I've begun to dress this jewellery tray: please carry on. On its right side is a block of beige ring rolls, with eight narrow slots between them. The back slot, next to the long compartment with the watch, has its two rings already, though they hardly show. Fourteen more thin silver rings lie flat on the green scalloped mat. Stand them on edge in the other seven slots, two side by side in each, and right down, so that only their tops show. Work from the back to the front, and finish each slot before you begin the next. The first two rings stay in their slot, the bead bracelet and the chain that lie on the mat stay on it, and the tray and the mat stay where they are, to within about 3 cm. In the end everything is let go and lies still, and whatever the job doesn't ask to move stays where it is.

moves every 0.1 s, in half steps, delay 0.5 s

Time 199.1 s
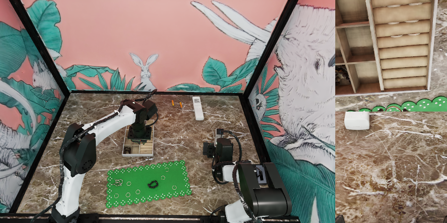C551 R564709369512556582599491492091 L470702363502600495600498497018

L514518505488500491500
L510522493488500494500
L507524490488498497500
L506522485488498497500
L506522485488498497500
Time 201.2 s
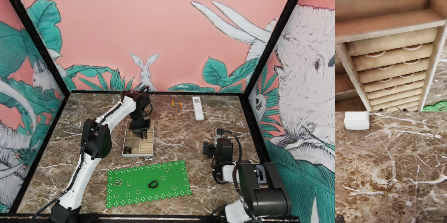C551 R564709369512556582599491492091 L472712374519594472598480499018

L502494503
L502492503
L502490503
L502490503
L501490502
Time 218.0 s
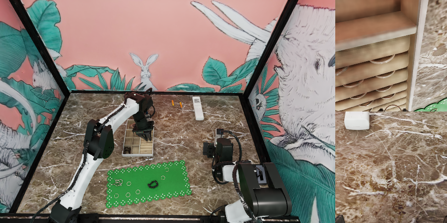C551 R564709369512556582599491492091 L477715372525592469596473498018

L500502500500500500500
L499506498497500500500
L499506498
L499504498
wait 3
L500500497497500500514
L502500496499500498506
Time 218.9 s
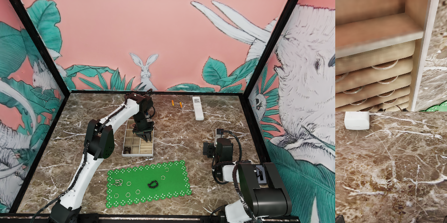C551 R564709369512556582599491492091 L477716373525592469596473498018

L500496497
L496496498
L494484499503500500500
L491472502
L488464504513492510500
L485456507521484524500
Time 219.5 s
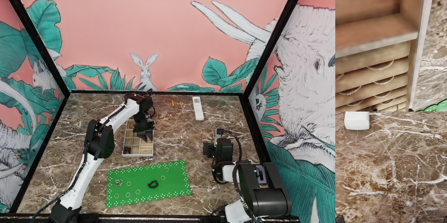C551 R564709369512556582599491492091 L478716372526591468596472499026

L493444500537474542500
L505434496552468556500
L530420477574462557500
L545410470591456556500
L555408460607452544500
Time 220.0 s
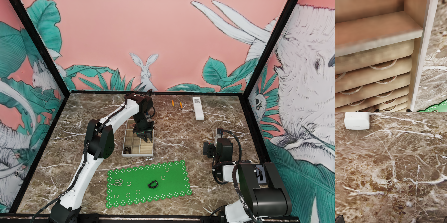C551 R564709369512556582599491492091 L477716372524592469597474500024

L563408464620450532500
L560418454625454513500
L562422450629458497500
L560428447622468482500
L563430447618478470500
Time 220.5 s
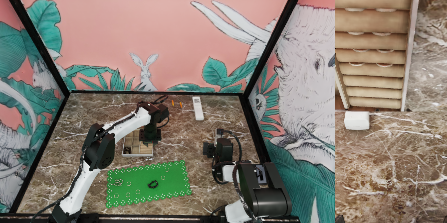C551 R564709369512556582599491492091 L481710361491600497599509509024

L550442454599486468500
L542450460584494469500
L530464477563496474500
L519482485548498484500
L508498494532500493500
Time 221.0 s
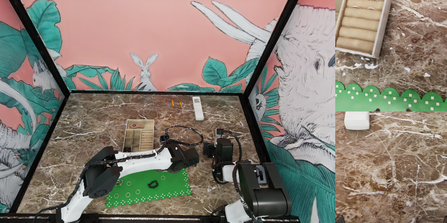C551 R564709369512556582599491492091 L495706340474580553595513527024

L502508496521502501500
L494508512515498503500
L495508524515496503500
L495504526514496502500
L498498527513496500500
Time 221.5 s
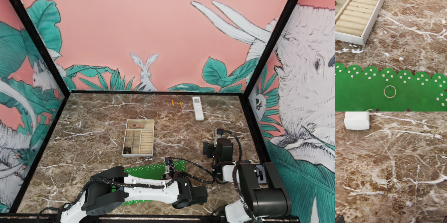C551 R564709369512556582599491492091 L502705329482559579596493527024

L499486526513496497500
L501480522513498497500
L505476516515500496500
L507474515515500496500
L507474515514500495500
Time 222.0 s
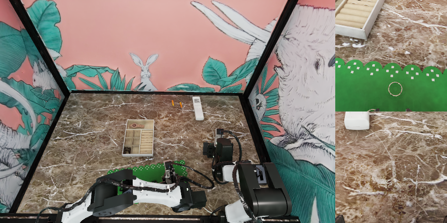C551 R564709369512556582599491492091 L501712329479556580596497528024

L505476514512500496500
L507478512512500496500
L504480509508500497500
L503484508505500496500
L502490503
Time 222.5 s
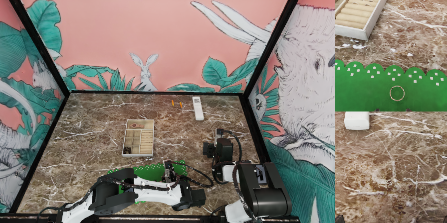C551 R564709369512556582599491492091 L501713330477556580596497529024

L501492502
L502494499
L502494499
L502494499
L502494499
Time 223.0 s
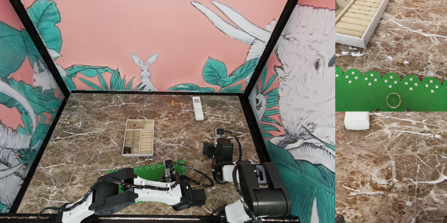C551 R564709369512556582599491492091 L501711332478552583596495529024

L502494499
L502494499
L502494499
L502496499
L502496499
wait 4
L499508506498498501505
L498514511500496503505
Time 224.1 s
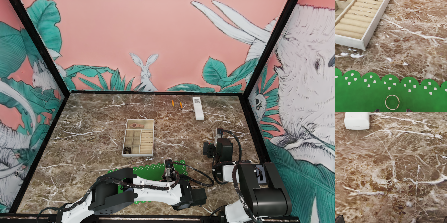C551 R564709369512556582599491492091 L501710332478551583596494529024

L495522516498494504500
L492534519499494508500
L488548517497494512500
L485558514497496515500
L484566509496496518500
L485564507496496518500
L486560505497498515500
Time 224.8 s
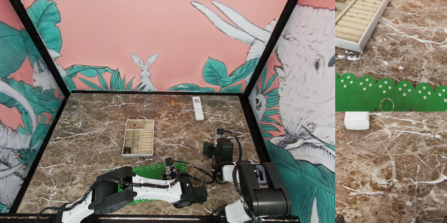C551 R564709369512556582599491492091 L502708334478552583595491530028

L485556504497498515500
L486552501497498515500
L486554501497498515500
L486548498498500514500
L483542498497500512500
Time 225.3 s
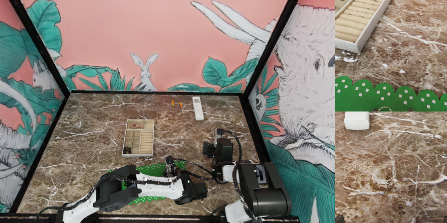C551 R564709369512556582599491492091 L502712337475551582594493533028

L484540499497500512500
L485538497497500512500
L483538498497500512500
L483538498497498512500
L486536498498500511500
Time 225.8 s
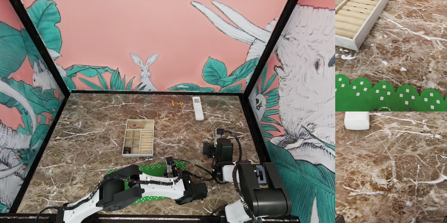C551 R564709369512556582599491492091 L502715337474551582594495533028

L486528498497500510500
L492514499
hold
hold
hold
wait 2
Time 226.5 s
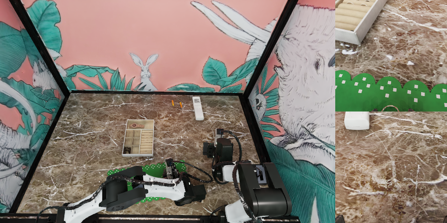C551 R564709369512556582599491492091 L501719337472551581594500533028

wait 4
L500502500500498500485
L500502500500498500485
L502500499500498500492
hold
hold
hold
L503500498499500498506
hold
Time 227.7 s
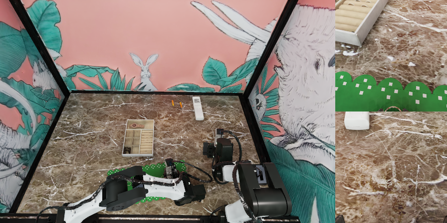C551 R564709369512556582599491492091 L500719337471550581594500533018

hold
L502488499
L502472499
L496456505492500499500
L491442512485500497500
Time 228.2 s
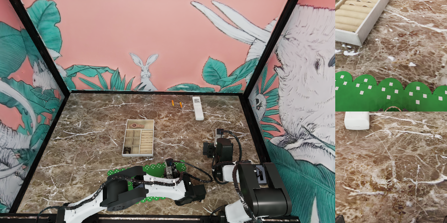C551 R564709369512556582599491492091 L500719337470550581594501534018

L477426530463498501500
L465412547444498502500
L450406566420504501500
L443408574404510496500
L436424564385530485500
L436438551374546473500
L444450535379558454500
L457450530393560436500
